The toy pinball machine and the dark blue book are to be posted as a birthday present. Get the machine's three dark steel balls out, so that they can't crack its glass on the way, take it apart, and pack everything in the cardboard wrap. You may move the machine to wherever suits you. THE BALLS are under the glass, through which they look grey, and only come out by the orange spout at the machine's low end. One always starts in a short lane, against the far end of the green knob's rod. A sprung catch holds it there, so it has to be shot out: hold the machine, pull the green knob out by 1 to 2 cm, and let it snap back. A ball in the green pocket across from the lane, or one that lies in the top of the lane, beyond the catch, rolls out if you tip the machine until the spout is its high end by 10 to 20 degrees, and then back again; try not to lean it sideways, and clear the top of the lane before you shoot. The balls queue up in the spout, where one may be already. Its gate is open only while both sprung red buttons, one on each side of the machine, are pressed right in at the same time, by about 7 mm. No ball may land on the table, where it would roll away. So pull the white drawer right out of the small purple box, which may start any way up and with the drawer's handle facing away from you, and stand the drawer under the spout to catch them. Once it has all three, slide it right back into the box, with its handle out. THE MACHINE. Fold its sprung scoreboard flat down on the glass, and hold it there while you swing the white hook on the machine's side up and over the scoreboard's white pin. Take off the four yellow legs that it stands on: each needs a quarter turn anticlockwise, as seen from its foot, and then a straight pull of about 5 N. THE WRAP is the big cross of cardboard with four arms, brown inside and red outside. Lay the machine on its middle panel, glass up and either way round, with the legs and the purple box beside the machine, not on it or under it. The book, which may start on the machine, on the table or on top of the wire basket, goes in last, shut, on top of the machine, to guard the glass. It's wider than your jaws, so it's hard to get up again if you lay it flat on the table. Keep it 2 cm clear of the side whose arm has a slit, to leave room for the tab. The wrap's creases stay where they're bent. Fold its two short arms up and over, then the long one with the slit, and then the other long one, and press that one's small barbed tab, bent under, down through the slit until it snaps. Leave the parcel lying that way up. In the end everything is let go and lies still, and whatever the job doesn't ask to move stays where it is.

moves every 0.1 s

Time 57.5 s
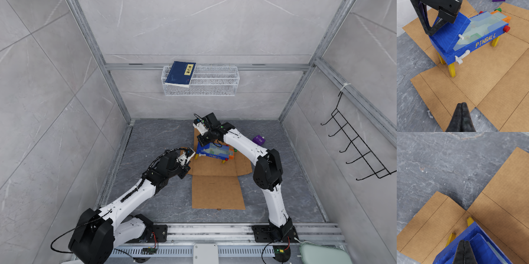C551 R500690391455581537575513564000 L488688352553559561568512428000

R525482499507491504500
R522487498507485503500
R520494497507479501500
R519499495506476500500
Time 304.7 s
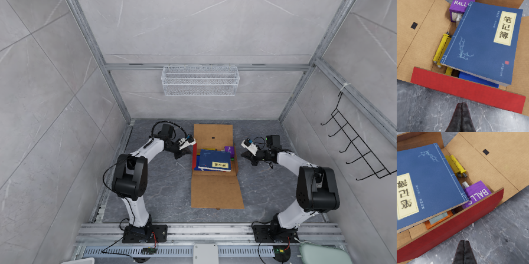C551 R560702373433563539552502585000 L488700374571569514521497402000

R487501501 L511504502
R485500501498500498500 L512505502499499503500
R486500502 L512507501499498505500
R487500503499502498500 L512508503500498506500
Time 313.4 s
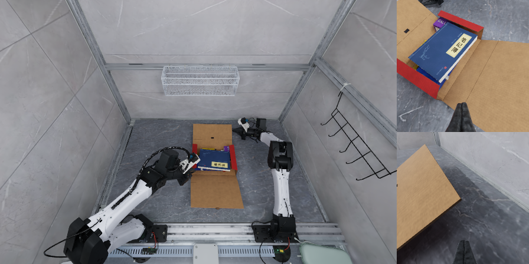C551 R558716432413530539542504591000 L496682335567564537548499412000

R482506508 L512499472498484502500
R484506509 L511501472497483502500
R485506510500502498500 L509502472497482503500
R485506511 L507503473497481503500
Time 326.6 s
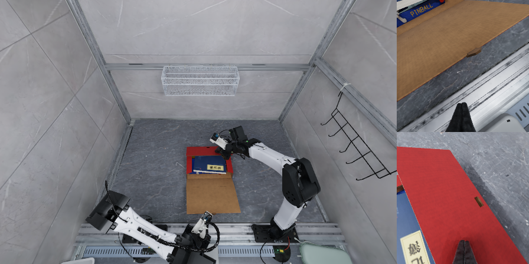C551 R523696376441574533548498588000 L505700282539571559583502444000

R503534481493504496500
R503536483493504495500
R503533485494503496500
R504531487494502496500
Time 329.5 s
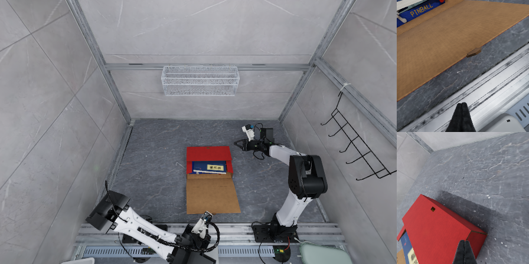C551 R552697391424547545565559549000 L505700282539571559583502444000

R507507502495502508500
R507508502496502508500
R506509500496501507500
R504508498497500505500
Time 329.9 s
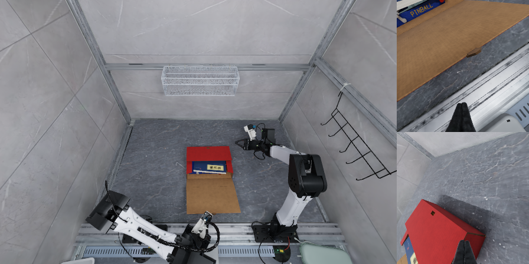C551 R554697392423544547563564544000 L505700282539571559583502444000

R502507497497499503500
R501507497498499503500
R501507497498499502500
R501507497498499502500
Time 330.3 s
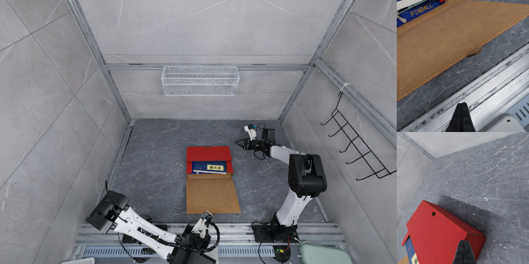C551 R554697393423543547563564544000 L505700282539571559583502444000

R501508496498499502500
R501508496498499502500
R501508496498499502500
R501508496498499502500
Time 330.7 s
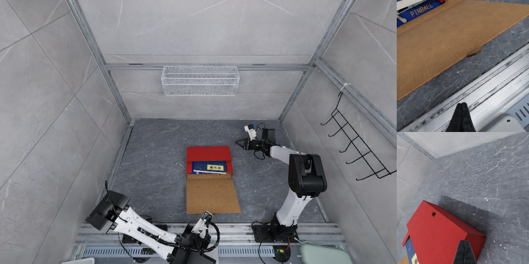C551 R554697393423543547562564544000 L505700282539571559583502444000

R501508496498499502500
R502507497
R502506498
R502506498
R502506498
R502506498
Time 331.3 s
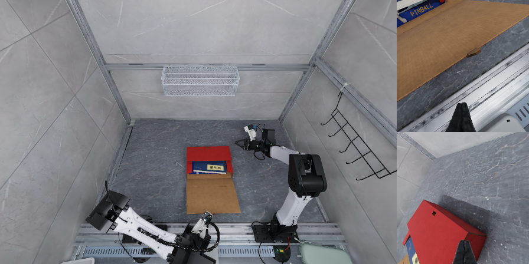C551 R554697392422542547562565544000 L505700282539571559583502444000

R502506498
R501506498
R500504498
hold
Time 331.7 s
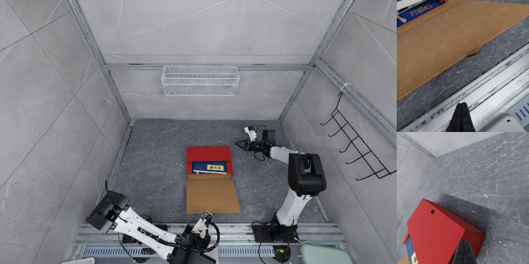C551 R555699392422542546561566543000 L505700282539571559583502444000

hold
hold
L503505505
L506510510
L509515514
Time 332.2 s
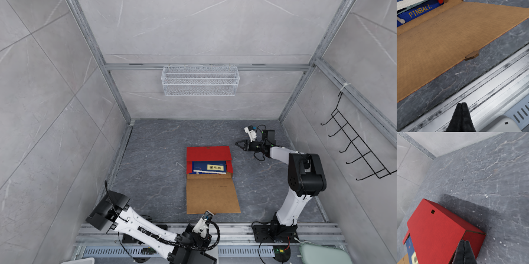C551 R555699392422542546561566544000 L506700283540570559583500444000

L508520517
L508523516
L510524514
L508519508499502502500
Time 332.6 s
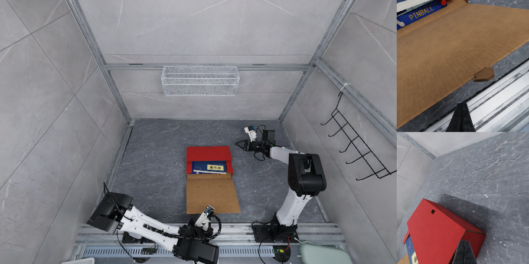C551 R555699392422542546561566544000 L508704289538569561584501446000

L506514501498503501500
L503499504498503501500
L500487510499503500500
L499478517500502500500
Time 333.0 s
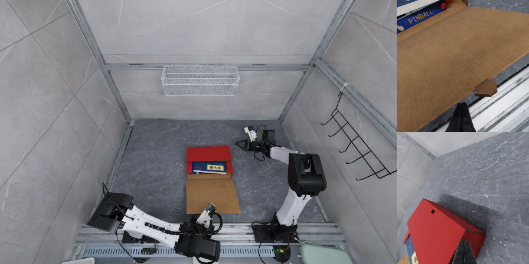C551 R555699392422542546561566544000 L510703292539569562584502445000

L500471520
L500470522501503500500
L500471526502502500500
L499473529503502500500
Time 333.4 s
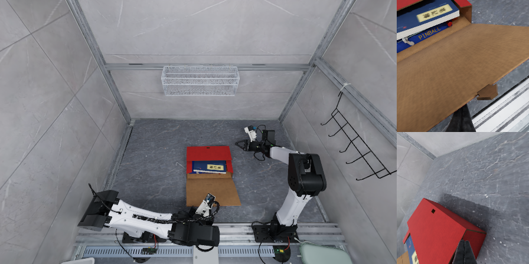C551 R555699392422542546561566544000 L510694300540567562584500446000

L499474530503503500500
L500475531503503500500
L503474530503504499500
L506472530503504497500
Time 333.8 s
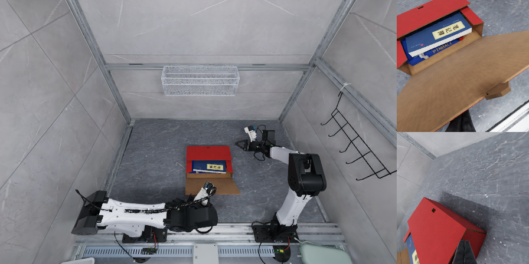C551 R555699392422542546561566544000 L507688310538566565585503447000

L508471530503505496500
L509471531502505495500
L510471532503505494500
L511472533503505493500
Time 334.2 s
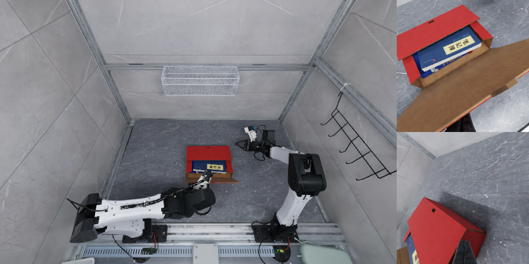C551 R555699392422542546561566544000 L506683321537566566585505447000

L511473534504505493500
L512473535504506492500
L514474537505506491500
L515477539505506491500
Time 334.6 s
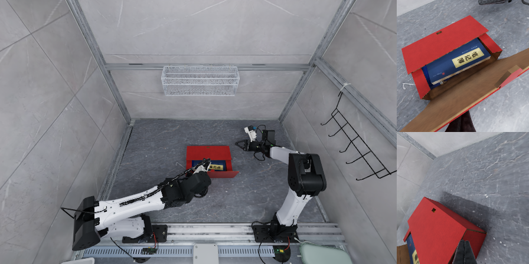C551 R555699392422542546561566544000 L505679332538565566585504447000

L516478541506506491500
L516480542507506491500
L516480542509506490500
L517481530508506490500
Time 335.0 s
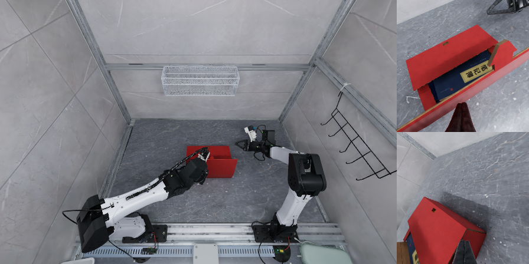C551 R555699392422542546561566544000 L505679343539563567585504447000

L517480519507505491500
L517480510506505491500
L515480508506504491500
L510475501506504491500
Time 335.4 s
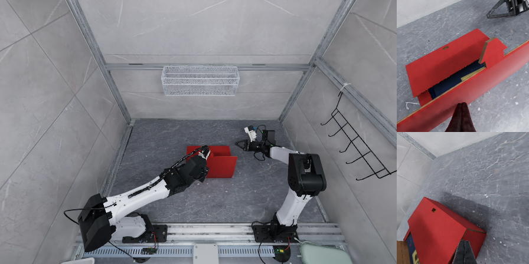C551 R555699392422542546561566544000 L506679345540562567584504446000

L504470494506504492500
L502464488505502491500
L499460484503500492500
L506460490500495493500
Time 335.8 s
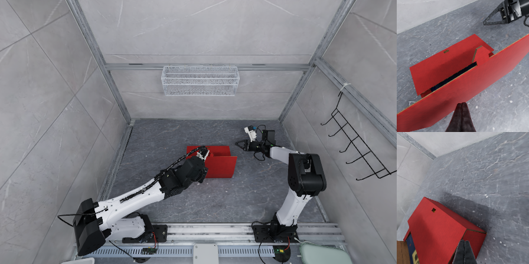C551 R555699392422542546561566544000 L505672341542559568584503446000

L512463498496490493500
L516468504494486493500
L517477506491484494500
L516481506490483495500
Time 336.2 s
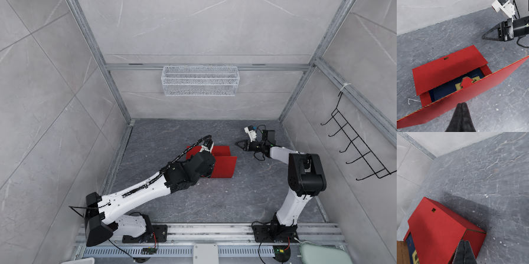C551 R555699392422542546561566544000 L511661342536561570590497457000

L515480506490483495500
L509486503493488496500
L502495501496492497500
L497502499497496498500
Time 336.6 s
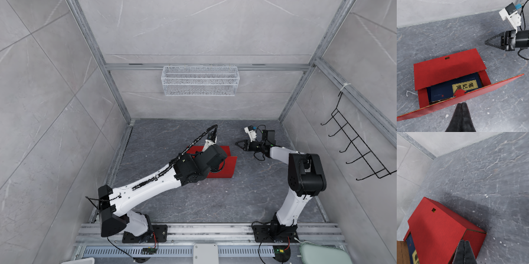C551 R555699392422542546561566544000 L514656344529565571594493468000

hold
L503499500
L504497501
L505497501501500497500
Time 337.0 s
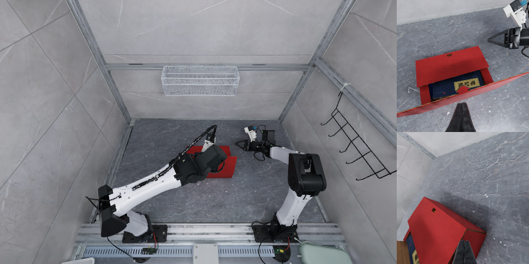C551 R555699392422542546561566544000 L513657343527566570595493469000

L505496501501500497500
L505496501501501497500
L505497501500501497500
L506497501500501497500
L506497501501501497500
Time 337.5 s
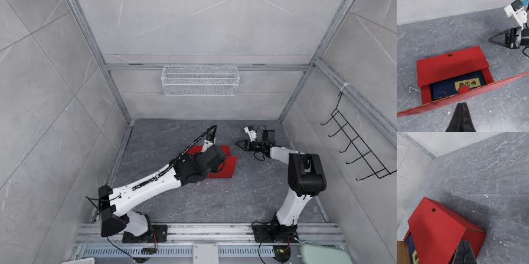C551 R555699392422542546561566544000 L512657343527566570595494470000

L506496501501501496500
L506496502501501496500
L506496501501501496500
L506496501501501496500
L506496502501501496500
L506496501501501496500
L506496501501501496500
L506496501501501496500
L506496501501501496500
L506496502501501496500
L506496501501501496500
L506497501500501497500
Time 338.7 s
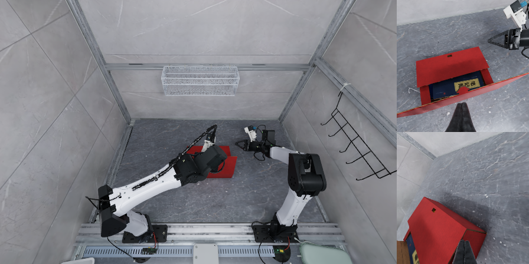C551 R555699392422542546561566544000 L513657343527565571595493470000

L505498501
L505498501
L508497510500501497500
L510496519500502497500
L514494525500503497500
L516493530500504497500
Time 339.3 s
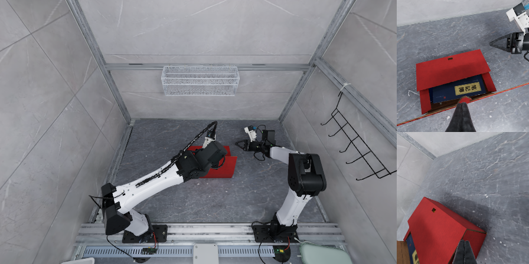C551 R555699392422542546561566544000 L514657348526566570595493471000

L517498525501505497500
L516503520501505497500
L513509513501505497500
L511514509500505497500
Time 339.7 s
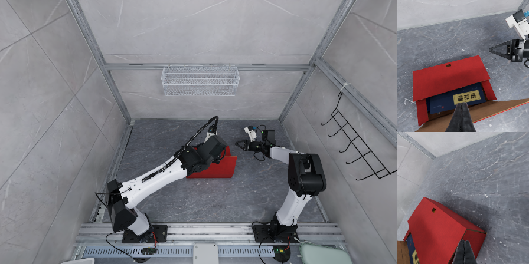C551 R555699392422542546561566544000 L516658354528565571595492470000

L509520506500504498500
L508522505500503498500
L507520505500503498500
L507518506501503497500
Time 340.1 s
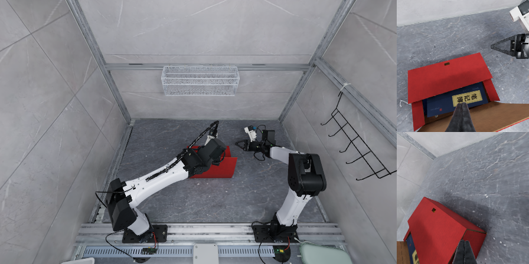C551 R555699392422542546561566544000 L517664355528566570595492469000

L506519505500503498500
L505519505500503497500
L505519505500503498500
L503524503499503499500
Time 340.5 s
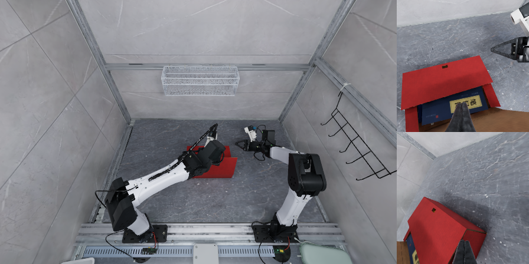C551 R555699392422542546561566544000 L518667357530563572595490469000

L501530500497504501500
L500536497496504503500
L499536495494504505500
L499537494493504506500
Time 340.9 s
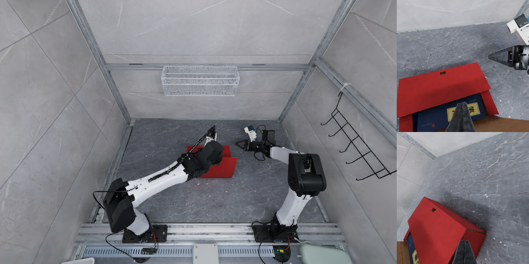C551 R555699392422542546561566544000 L518667359533557576594487469000

L498537493491504507500
L497538492491504508500
L497525491491504508500
L497512491491504508500
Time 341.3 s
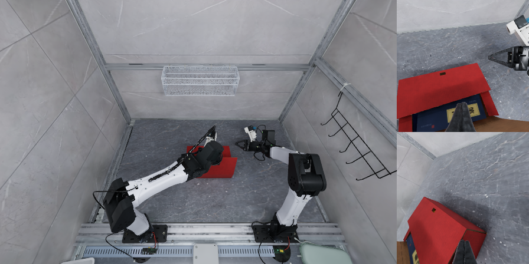C551 R555699392422542546561566544000 L518667359533556576594487469000

L497499490491504508500
L498486491492503506500
L499477486495503503500
L498475481496502501500
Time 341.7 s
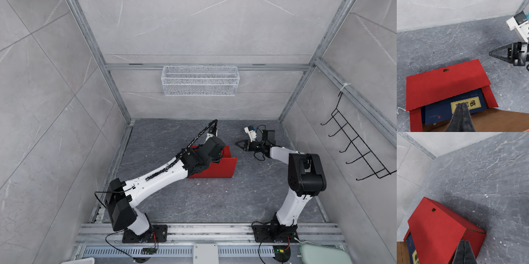C551 R555699392422542546561566544000 L517661357531562572594490468000

L494488470496502502500
L490494463497502501500
L489494472
L485501477501500501500
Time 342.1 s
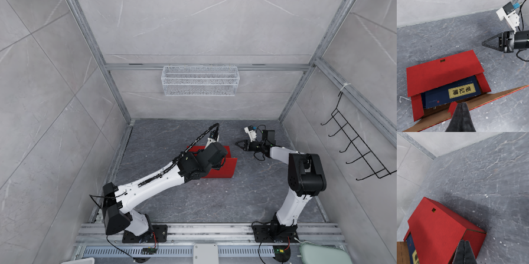C551 R555699392422542546561566544000 L517658347532564570593491465000

L484509483502501503500
L485516483503502504500
L491509488502502502500
L494503494504502500500
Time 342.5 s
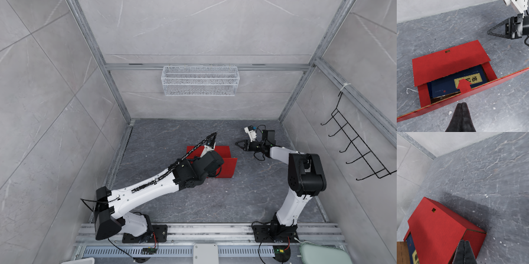C551 R555699392422542546561566544000 L512664342530566569593496464000

L496501497505502499500
L495505496505503501500
L496503496505504501500
L498501497505504500500
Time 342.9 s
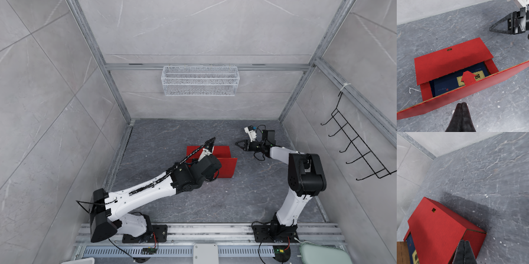C551 R555699392422542546561566544000 L510666340529565570593499463000

L498501498505504500500
L498501498505503500500
L499500498504503499500
L500498499503502499500
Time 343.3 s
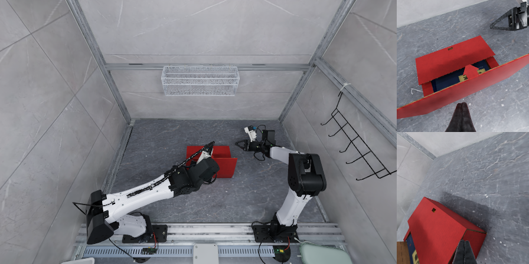C551 R555699392422542546561566544000 L509668339530563571592501460000

L501497500503502498500
L502496500502502498500
L501497500502502498500
L501497500
